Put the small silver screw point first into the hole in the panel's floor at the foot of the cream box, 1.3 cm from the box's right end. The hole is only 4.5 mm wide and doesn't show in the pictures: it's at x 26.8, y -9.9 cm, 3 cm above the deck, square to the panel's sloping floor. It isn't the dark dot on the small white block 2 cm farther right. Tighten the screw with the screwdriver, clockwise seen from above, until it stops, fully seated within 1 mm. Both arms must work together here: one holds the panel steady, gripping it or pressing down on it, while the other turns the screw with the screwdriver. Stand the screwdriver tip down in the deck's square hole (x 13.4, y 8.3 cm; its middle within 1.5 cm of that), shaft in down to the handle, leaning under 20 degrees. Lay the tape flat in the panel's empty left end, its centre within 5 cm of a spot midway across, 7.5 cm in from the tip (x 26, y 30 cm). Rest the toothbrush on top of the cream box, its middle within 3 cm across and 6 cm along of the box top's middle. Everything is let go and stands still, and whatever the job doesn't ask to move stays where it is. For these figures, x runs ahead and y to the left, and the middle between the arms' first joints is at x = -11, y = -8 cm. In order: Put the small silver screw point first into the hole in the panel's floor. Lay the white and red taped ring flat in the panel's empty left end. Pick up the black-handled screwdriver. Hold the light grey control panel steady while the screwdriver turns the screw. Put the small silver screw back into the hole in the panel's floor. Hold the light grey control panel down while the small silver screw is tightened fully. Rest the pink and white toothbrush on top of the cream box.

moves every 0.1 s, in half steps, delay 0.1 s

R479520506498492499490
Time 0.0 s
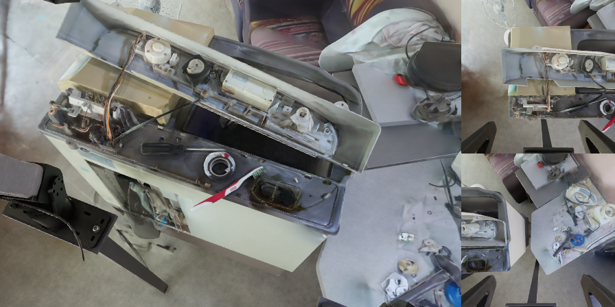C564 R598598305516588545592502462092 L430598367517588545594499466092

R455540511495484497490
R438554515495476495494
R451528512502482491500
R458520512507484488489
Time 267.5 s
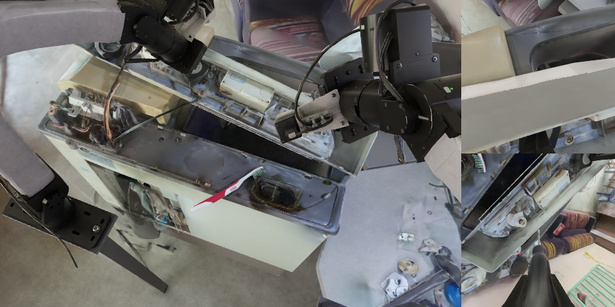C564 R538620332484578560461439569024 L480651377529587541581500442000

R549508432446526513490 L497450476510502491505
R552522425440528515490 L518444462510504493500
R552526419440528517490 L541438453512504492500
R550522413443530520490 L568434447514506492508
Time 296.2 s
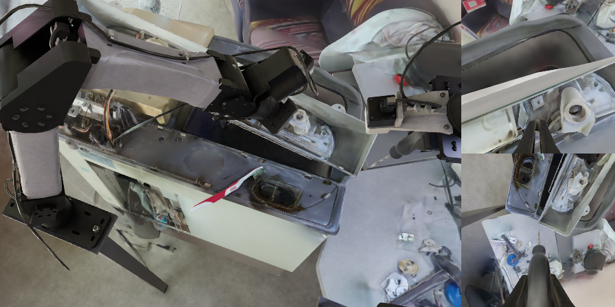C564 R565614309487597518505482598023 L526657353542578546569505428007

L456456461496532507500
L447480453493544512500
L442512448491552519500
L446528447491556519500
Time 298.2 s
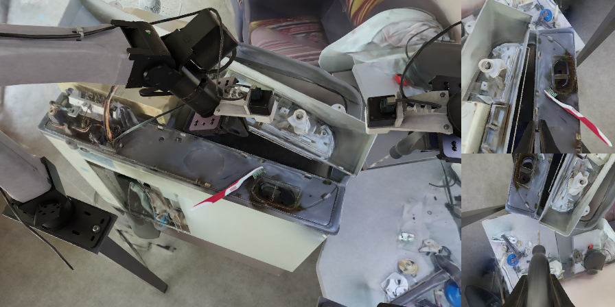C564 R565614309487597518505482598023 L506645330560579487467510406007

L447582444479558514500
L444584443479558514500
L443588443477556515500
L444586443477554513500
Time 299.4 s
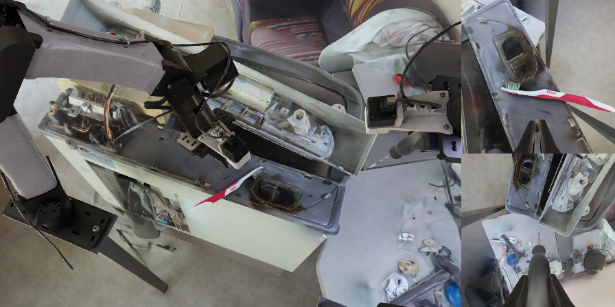C564 R565614309487597518505482598023 L499664323545582463428508431007

L474548474477504508500
L474548474477504508500
L473548472477502508500
L474544474476502509500
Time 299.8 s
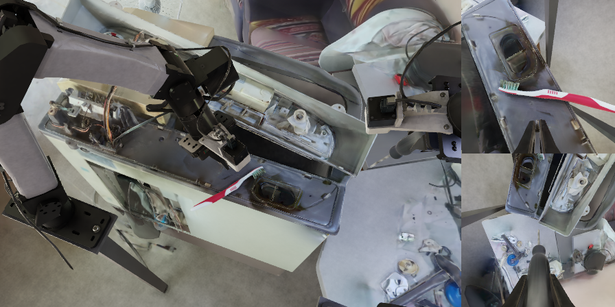C564 R565614309487597518505482598023 L499666323544582463427509432007

L473536472476502509500
L476530474476502509500
L473528472477502508500
L473528472477502508500
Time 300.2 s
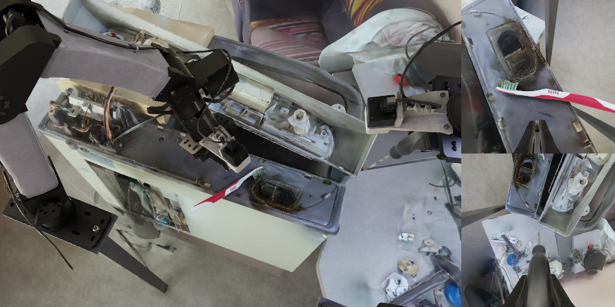C564 R565614309487597518505482598023 L499668323545582463427509432007

L473528472476502509500
L476524474479502508500
L484512480485502504500
L489502484490502503500
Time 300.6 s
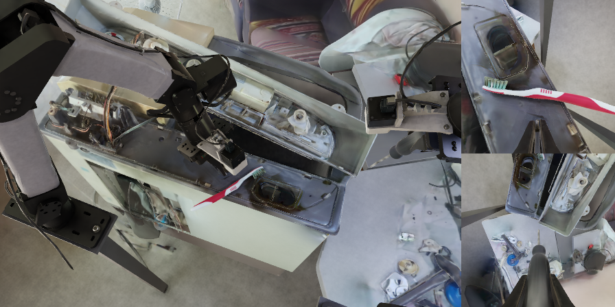C564 R565614309487597518505482598023 L497671321543580458427503432007

L493498491494500502500
L494500493
L493502496
L495502497
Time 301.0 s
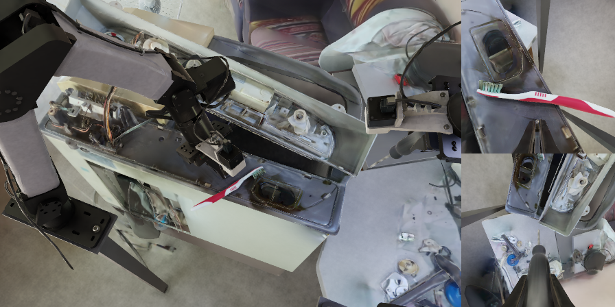C564 R565614309487597518505482598023 L496671320543578455427501432007

hold
hold
hold
hold
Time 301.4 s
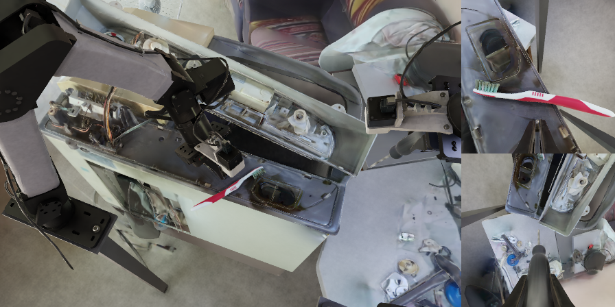C564 R565614309487597518505482598023 L496671320542579455427500432007

L501504502
L501506502
L501510502
L501512502
L503514503
L505514505
L508514506
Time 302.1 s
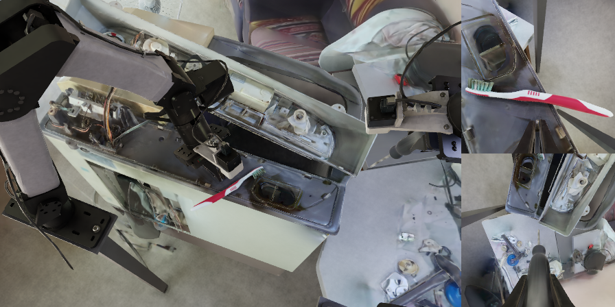C564 R565614309487597518505482598023 L495672319541579454427498432007

L508514508
L511512509
L511512509
L511510509
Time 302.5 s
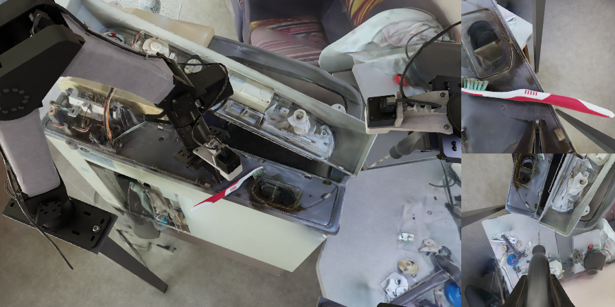C564 R565614309487597518505482598023 L494674319540579453427497432007

L511510509
L509510510
L509510510
L509510510
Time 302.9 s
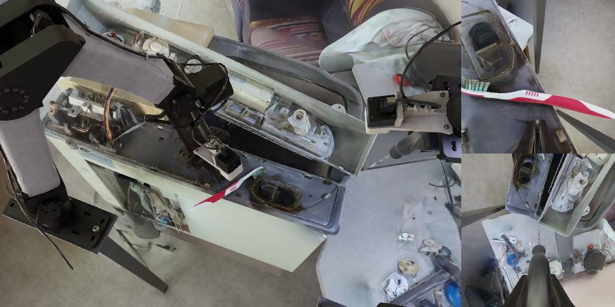C564 R565614309487597518505482598023 L495674319541578453426498432007

L509510510
L507510509
L504510507
L500510508
L498510507505500505500
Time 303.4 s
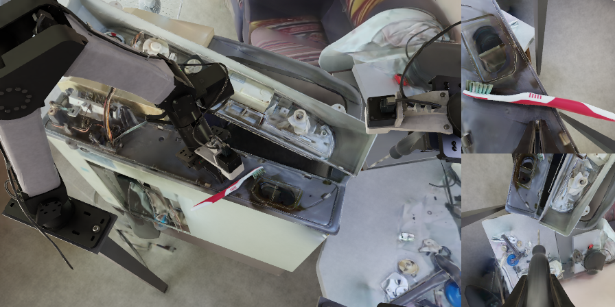C564 R565614309487597518505482598023 L496674319542577453426499432007

L498510507505500505500
L498510507505500505500
L498508507505500505500
L498508507505500505500
L498508507505500505500
L498508507505500505500
L498508507505500505500
L498508507505500505500
L496506507505500505500
L496506507505500505514
L495506505505500505500
L495506505505500505500
